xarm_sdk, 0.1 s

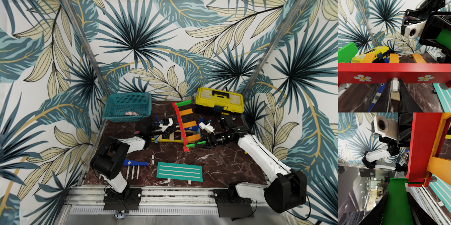R 191 -86 265, -16 96 -24, 26 -20 -95, 37. L 323 7 222, 22 -98 -1, -96 -21 -18, 17. Camera -114 68 893, 63 -1 -78, 0 -100 2
right.set_servo_cartesian([190.5, -86.0, 265.3, -104.5, -12.3, 12.7])
right.set_gripper_position(337)
left.set_servo_cartesian([322.8, 7.1, 222.2, -94.5, -79.5, -163.1])
left.set_gripper_position(153)

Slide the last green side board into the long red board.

right.set_servo_cartesian([187.1, -88.2, 254.6, -107.5, -10.1, 12.6])
right.set_gripper_position(0)
left.set_servo_cartesian([325.5, 7.1, 229.6, -88.8, -78.7, -168.6])
left.set_gripper_position(0)
